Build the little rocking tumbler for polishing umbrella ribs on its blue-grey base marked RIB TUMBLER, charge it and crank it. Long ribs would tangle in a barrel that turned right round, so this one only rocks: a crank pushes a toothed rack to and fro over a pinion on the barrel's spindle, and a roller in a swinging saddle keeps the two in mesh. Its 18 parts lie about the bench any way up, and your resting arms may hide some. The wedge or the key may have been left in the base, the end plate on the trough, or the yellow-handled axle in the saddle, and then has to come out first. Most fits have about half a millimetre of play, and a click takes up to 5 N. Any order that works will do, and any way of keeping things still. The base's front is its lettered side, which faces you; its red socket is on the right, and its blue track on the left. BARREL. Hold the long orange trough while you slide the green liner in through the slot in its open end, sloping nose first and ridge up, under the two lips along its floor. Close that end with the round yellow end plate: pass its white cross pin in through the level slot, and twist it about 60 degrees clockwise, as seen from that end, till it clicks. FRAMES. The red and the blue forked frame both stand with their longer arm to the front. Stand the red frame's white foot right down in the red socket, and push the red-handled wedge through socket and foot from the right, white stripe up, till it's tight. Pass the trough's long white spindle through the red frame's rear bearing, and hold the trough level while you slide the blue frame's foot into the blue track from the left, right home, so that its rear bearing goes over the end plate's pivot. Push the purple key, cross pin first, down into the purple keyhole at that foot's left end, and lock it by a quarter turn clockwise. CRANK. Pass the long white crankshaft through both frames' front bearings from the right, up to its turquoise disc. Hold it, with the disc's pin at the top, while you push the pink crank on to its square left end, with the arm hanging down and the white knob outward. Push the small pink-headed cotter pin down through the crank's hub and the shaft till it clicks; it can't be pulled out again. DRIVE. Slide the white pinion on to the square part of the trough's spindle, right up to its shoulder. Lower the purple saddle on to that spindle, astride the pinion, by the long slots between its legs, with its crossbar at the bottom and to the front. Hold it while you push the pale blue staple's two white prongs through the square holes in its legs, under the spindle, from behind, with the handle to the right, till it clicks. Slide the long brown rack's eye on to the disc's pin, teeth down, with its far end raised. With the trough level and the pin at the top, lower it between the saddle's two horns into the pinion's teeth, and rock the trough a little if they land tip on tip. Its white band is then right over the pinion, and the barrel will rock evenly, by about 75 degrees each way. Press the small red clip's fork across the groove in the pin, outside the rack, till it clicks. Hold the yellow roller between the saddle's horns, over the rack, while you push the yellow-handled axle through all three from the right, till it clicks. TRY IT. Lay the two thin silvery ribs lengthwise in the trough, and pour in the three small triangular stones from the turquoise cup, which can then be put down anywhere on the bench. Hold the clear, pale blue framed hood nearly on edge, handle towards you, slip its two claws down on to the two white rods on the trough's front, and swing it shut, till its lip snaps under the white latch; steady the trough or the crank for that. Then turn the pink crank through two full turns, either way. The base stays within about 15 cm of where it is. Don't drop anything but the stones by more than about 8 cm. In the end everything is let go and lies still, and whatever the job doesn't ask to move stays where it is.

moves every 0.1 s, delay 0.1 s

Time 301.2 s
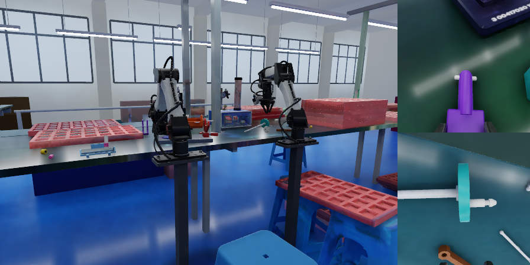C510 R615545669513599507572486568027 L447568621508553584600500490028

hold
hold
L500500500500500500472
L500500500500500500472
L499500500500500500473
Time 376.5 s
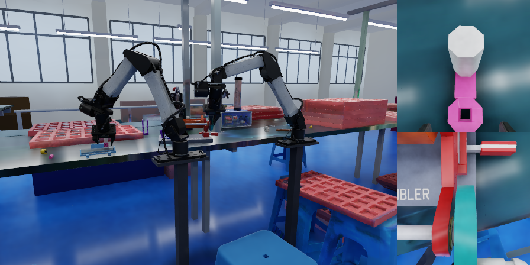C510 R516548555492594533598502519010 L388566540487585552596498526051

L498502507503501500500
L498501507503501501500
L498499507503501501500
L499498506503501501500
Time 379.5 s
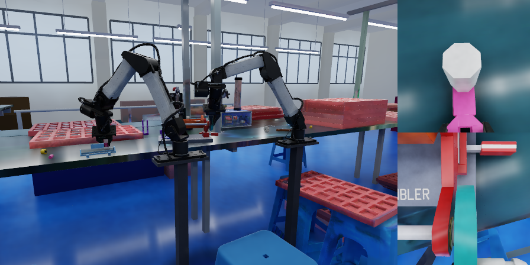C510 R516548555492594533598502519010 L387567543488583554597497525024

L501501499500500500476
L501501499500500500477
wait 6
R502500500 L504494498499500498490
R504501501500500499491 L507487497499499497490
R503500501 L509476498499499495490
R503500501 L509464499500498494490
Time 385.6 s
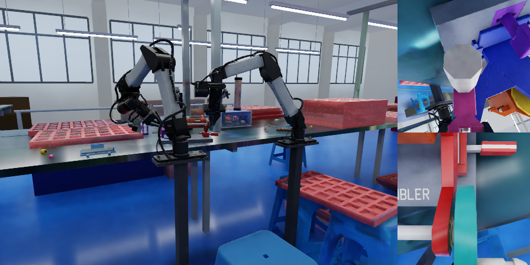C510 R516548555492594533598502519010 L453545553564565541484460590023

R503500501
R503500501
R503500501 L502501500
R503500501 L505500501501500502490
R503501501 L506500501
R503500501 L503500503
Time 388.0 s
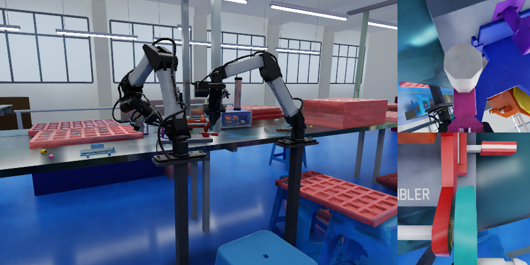C510 R516548555492594533598502519010 L456545553562566541485459590023

R503500500 L510500500500499498490
R502500500 L508500500
R502500500 L507500500499500498490
R503500500 L505500499
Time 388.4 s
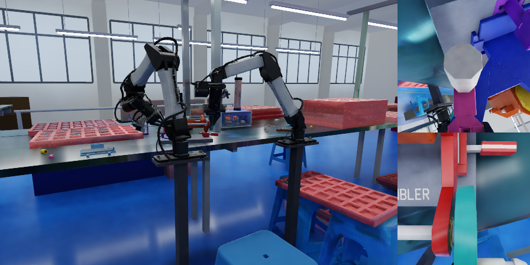C510 R516548555492594533598502519010 L458545554563566542484459590023

R503500500 L503500499
R502501500 L501500498
R502501500 L501500498
R502501500 L501500498
R502500500 L501500498
R502500500 L501500498
R502500500 L501500498
R502500500 L501500498
R502500500 L501500498
R502500500 L502500499
R502500500 L501500499
R502500500 L501500499
R502500500 L501500499
R502500500 L501500499
R502500501 L501500499
R502500501 L502500499
R502500500
R502500500
R502500500
R502500500
R502500500
R502501500 L504498499500501497490
R502500500 L506497500501502494490
R502500500 L507496500501502494490
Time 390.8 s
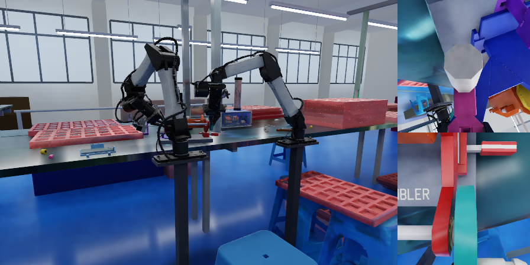C510 R516548555492594533598502519010 L458545554563566542484459590023

R502501500 L509497501501501494490
R502500500 L509498502500500496490
R502500500 L512498502500500496490
R502500500 L514498502500501496490
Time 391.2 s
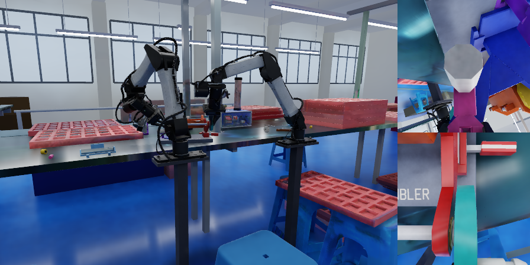C510 R516549555492594533598502519010 L459546554565564542483459589023

L513498502
L513497502500502498490
L514496501500502497490
L517494501500502496490
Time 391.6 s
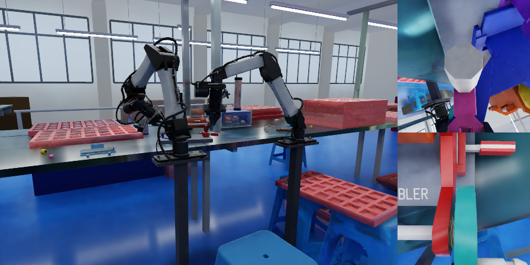C510 R516549555492594533598502519010 L460546554565563542482459590023

L519493500499502494490
L521492499499503493490
L523491499499503492490
L525491498498503491490
L525491498498503491490
L524491498498503491490
L524491498498503491490
L524491498498503491490
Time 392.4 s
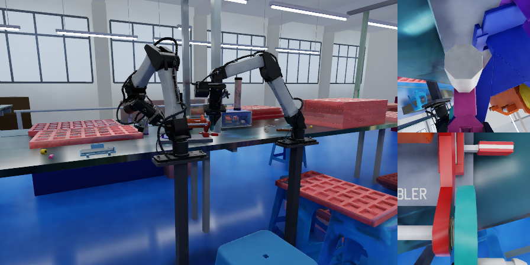C510 R516549555492594533598501519010 L460546554565563542482459590023

L524491498499502491490
L524491498498502491490
L523491498498503491490
L523491498498503492490
L523491498498503492490
L520492498499503493490
L517493498499503494490
L515494498499503495490
L513495498499503496490
L510496498500503497490
L507497499500503498490
L505498499500503499490
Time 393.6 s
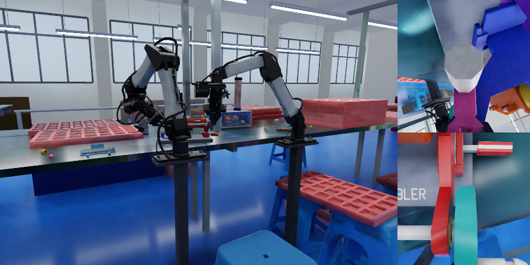C510 R516549556493594533598501519010 L461546554565563542482459589023

L502498500501502500490
L499499501502502501490
L498499501
L500498500503502499490
L502498499503502497490
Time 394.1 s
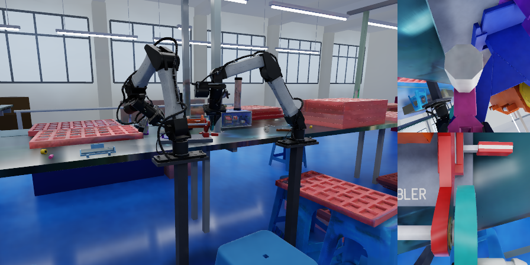C510 R516549556492594533598501519010 L460546554565563542483458589023

L504499498499503498490
L506500498495504498490
L507499500494502499490
L508498502494501500490
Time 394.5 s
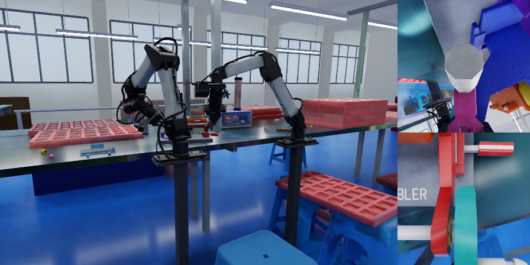C510 R516549556492594533598501519010 L460546554565563542483457589023

L508498502497500500490
L509497503501499500490
L511496501503500499490
L512496499504501497490
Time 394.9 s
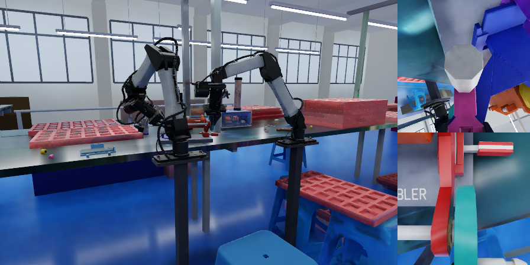C510 R516549556492594533598501519010 L461546554564563543481458589023

L512497499501503495490
L512498498497505495490
L514496498497504495490
L516495499497503495490
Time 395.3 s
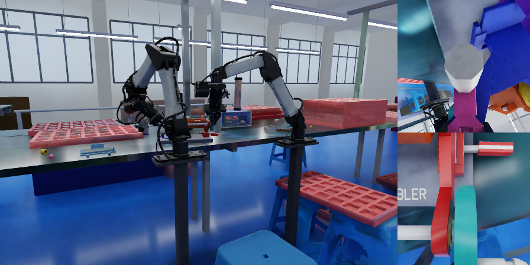C510 R516549556492594533598501519010 L461546554565563544481458589023

L517495499497504494490
L519494498497504494490
L519494498497504494490
L518494498497504494490
L518494498497504494490
L518494498497504494490
L518494498497504494490
L518494498497504494490
L518494498497504494490
L518494498497504494490
L515495498497503496490
L512496498497503498490
L509498499497503500490
L506499499497503502490
L505499499498503503490
L502500499498503505490
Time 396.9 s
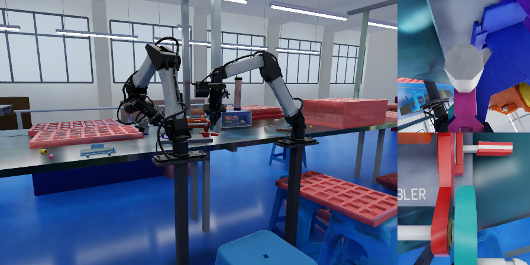C510 R516549556493594533598501519010 L461546554565563543481458589023

L499500500499503508490
L496500501500503510490
L499499500501503507490
L501498499502502504490
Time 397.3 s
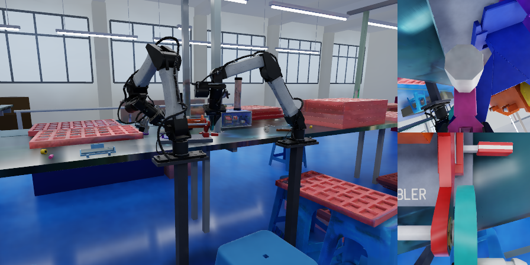C510 R516549556492594533598501519010 L461546554564564543482458589023

L502499498499502504490
L504500498497503504490
L505499499497502504490
L506498501497502504490
L505498501499501504490
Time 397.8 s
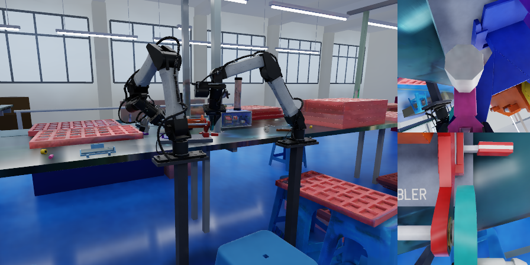C510 R516549556492594533598501519010 L462546554564565542483459590023

L505498502502500504490
L505498500503501503490
L506498499503501502490
L506498498500502500490
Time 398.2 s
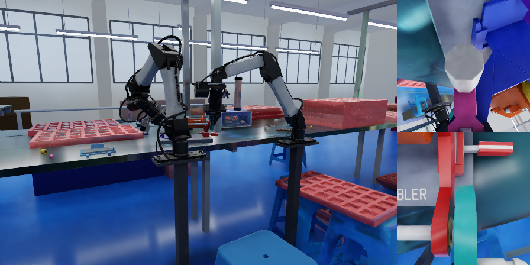C510 R516549556492594533598501519010 L463546554562565543483458589023

L507498498498503499490
L509497498498502498490
L512495498497502497490
L514495497497502497490
L515494497498503496490
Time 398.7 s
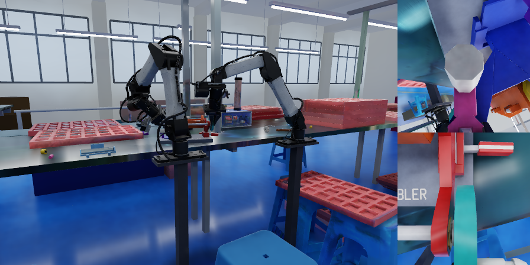C510 R516549556492594533598501519010 L463546554562565543483458589023

L514494497498503496490
L514495497498503496490
L514495497498503496490
L514495497498503496490
L514494497498503496490
L514495497498503496490
L514495497498503496490
L514495497498503496490
L510496497499502497490
L507497498499502498490
L505498499500501499490
L502499500500501500490
L499500500501500501490
L498500501
L499500500
L500499500
L500499500500500500514
L500499500500500500514
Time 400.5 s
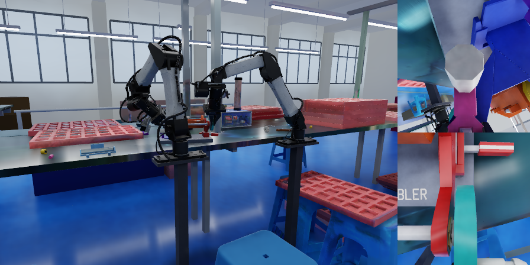C510 R516548556492594533598501519010 L463546554562565543483458589024

L500499500501500500512
L498501501
L496501502502500503500
L496501502502501503500
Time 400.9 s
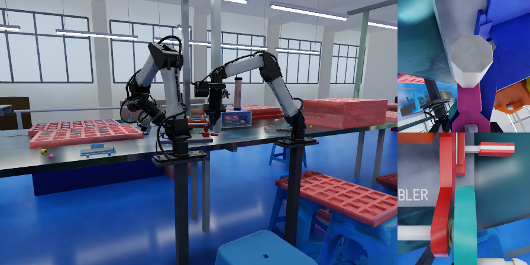C510 R516548556492594533598502519010 L464545553564564542481459589035

L496501503502501503500
L496501503502501503500
L496501503502501503500
L496501502502500503500
L496501503502501503500
L497501502501501503500
L498501501
L497501501
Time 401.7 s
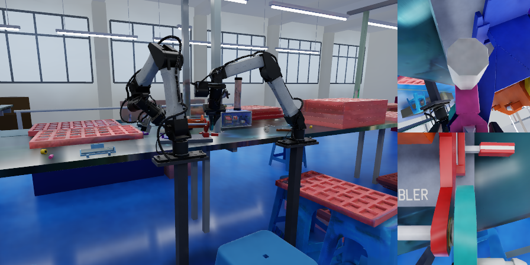C510 R516548556492594533598502519010 L464545554563564543482458589035

L498500500
L498500500
hold
hold
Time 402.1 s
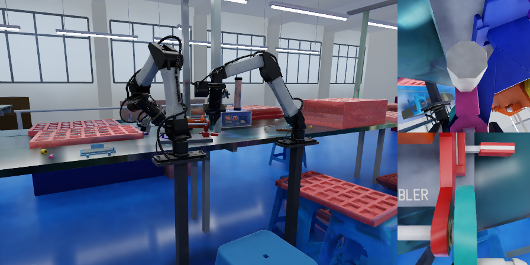C510 R516548556492594533598502519010 L463546554563565543483458589035

hold
hold
L499499501
L494491494500501500500
L490484486499502499500
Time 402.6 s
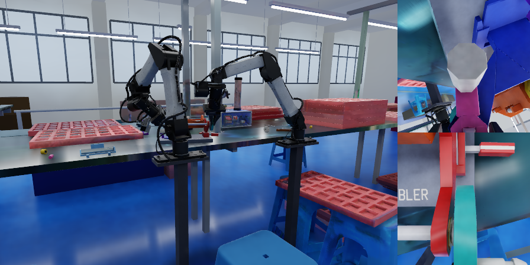C510 R516548556492594533598502519010 L463545554562566543484457589035

L479480486501502501500
L472480487501502503500
L478486489500502502500
L477490489499503502500
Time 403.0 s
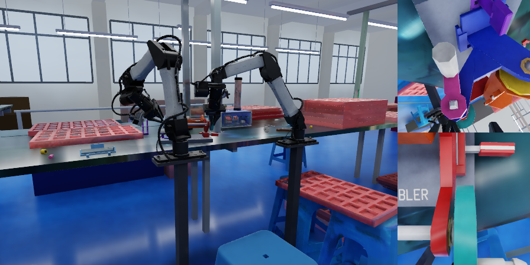C510 R516548556492594533598502519010 L452537553555568548489449585035

L476493487499503501500
L470492487499502502500
L468491485501502504500
L469491483501503505500
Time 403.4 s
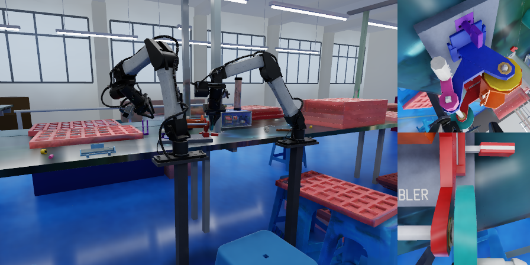C510 R516548556492594533598502519010 L440532552549571551495444583035

L469492481502504505500
L470494476503505508500
L471496472504507510500
L482500476503507507500
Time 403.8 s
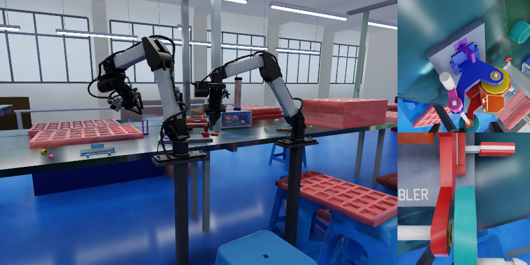C510 R516548556492594533598502519010 L427527546539574555505438579035

L479502478504509509500
L475504480505510512500
L479505484504508509500
R502501499 L475507482503508509500
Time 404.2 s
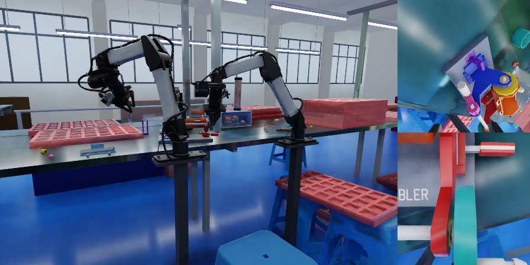C510 R516548556492594533598502519010 L419524539530576558520435574035

R503502498498499499490 L471509482503509510500
R503502498 L474509484502508508500
R503501497494499498491 L472510480502508509500
R504501496490499497491 L471510480502509511500
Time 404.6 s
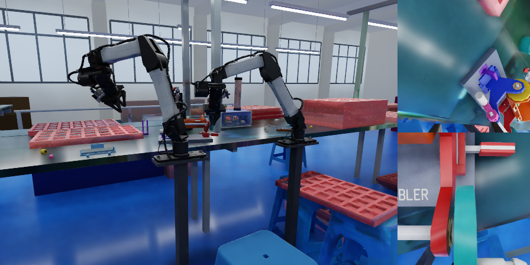C510 R516548555492594533598502519010 L410524535523577559534437569035

R504500496488498497491 L472510481502509510500
R504498495486498497491 L469512479501509510500
R504497496485498496491 L467513478501510511500
R504497495485497496491 L469514479501509510500
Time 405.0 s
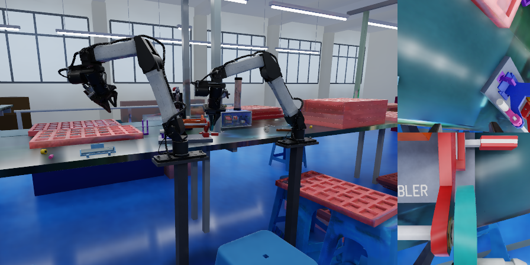C510 R516548555493596526598503518010 L399524528515579560549442565035

R504497495485497496491 L469517477500509510493
R504497495485497496491 L468518476500510511493
R504497495485497496491 L467518478500510511500
R504496495485497495491 L465521476499510512500
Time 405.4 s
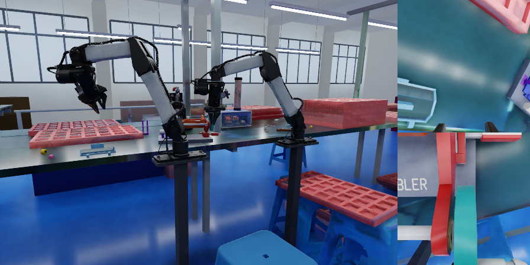C510 R516547555494599516598503518010 L389525521508580559562449560029

R504496495485497495491 L463524476498510513500
R504496495485497495491 L463525477498510513500
R504496496486498496491 L461528476498510513500
R503496496486498496491 L460530476498510513500
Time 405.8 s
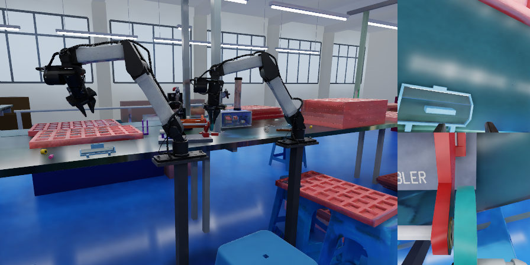C510 R516547555495600505598504518010 L379528513502582557573460555029

R503496498487498496491 L459532476497510513500
R502497498490498497491 L460534475497511513500
R501497499493499497491 L461535474496511513500
R501498500496499498491 L463535473496510513500
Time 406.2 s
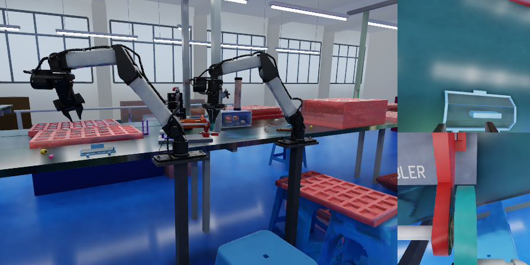C510 R516546555496600498598504517010 L368534506495584555583473549029

R501498500496499498491 L465535470496510512500
R501498500497499498491 L467534469496509512500
R501498500497499498491 L470532471496508511500
R501498500497499498491 L478529477497507507500
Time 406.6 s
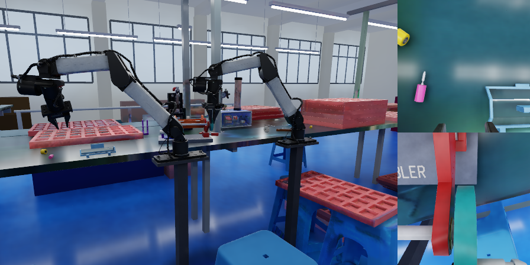C510 R516546555496600498598504518010 L359540497489585552589486542029

R501498500497499498491 L482525481497506506500
R502499499497500498491 L485523483497505505500
R502499499 L488522484498504503500
R502500499 L488522485498503502500
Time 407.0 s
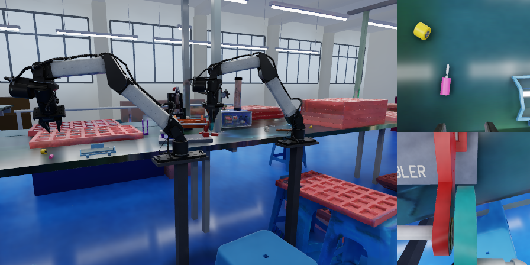C510 R516546555497600496598503518010 L356542492485586550592494538029

R502500499 L490522486499502501500
L493523489499502500500
R501500499 L494523490
L493523490
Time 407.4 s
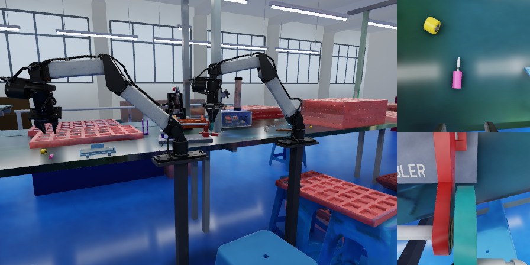C510 R516545555498600496598503518010 L354542489484586548594498535029

L493524489500500499500
L494523490
L496522493
L497522496
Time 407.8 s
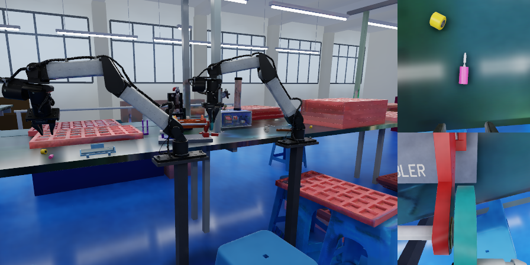C510 R516545555498600495598503518010 L353543487482586548594500535029

L497522497501499497500
L497522498501499497500
L498519498501499497500
L500513498
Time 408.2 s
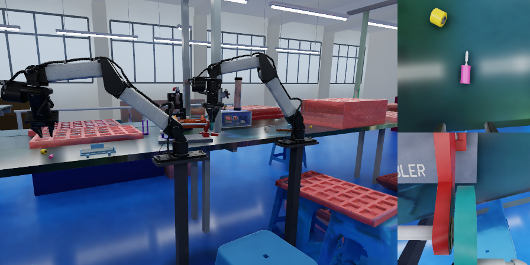C510 R516545555498600495598503518010 L352547486483586548594499535029

L501506499
L502502500
L502501501
L502501502
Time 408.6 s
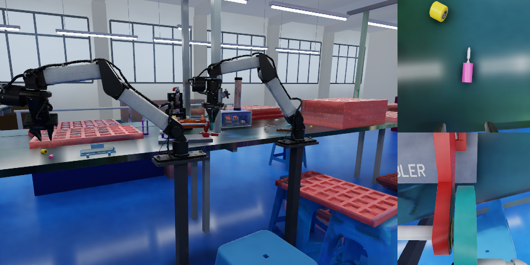C510 R516545555498600495598503518010 L352548486484586548594498535029

L502500501
hold
hold
L500498501
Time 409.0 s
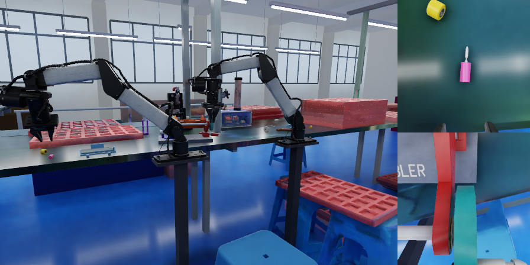C510 R516545555498600495598503518010 L352549486485586548593497535029

L500498501
L499497501
L499497501
L499498501
L499497501
L499497501
L499498501
L499498501
L499498501
L499498501
L499498501
L496506505501502502512
L492515510501504504512
L491525513502506503507
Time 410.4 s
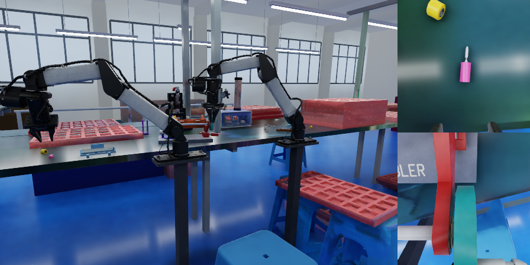C510 R516545555498600495598503518010 L351550486483586548594499535040

L493532515502507501500
L494534518503507501500
L496536519503507500500
L498532517503506499500
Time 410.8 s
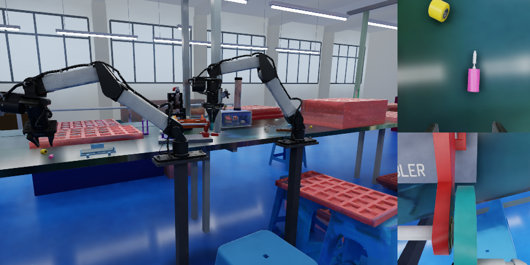C510 R516545555498600495598503518010 L349557488484585550594499533040

L497527515502505499500
L499525514501504499500
L500522514501504499500
L501520513501503499500
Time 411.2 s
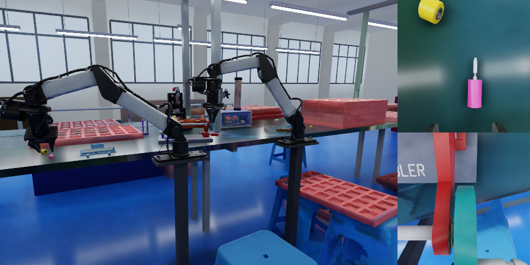C510 R516545555498600495598503518010 L348561490484585550595500531040

L502520512501503498500
L503522512501502497500
L504520510501502497500
L505520511501502496500
